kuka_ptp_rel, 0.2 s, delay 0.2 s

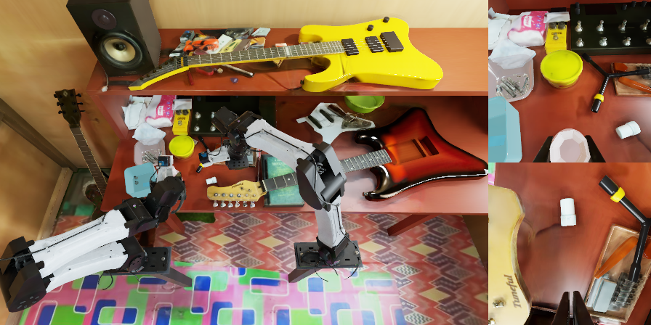R joints 43 114 96 -62 -10 -58, 285 0 104, 0 24 -97, 98 19 5, 5. L joints -51 52 25 -16 -40 -30, 243 181 127, 85 -3 -53, -5 -100 -2, 29. Camera -148 -45 931, 47 0 -88, -3 -100 -1

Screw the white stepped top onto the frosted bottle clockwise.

R: PTP_REL {A1 1.82, A2 3.76, A3 4.79, A4 -2.92, A5 1.44, A6 1.07}
R: GRIP(24.5)
L: PTP_REL {A1 10.73, A2 -6.72, A3 0.51, A4 -3.92, A5 15.27, A6 10.38}
L: GRIP(0.0)
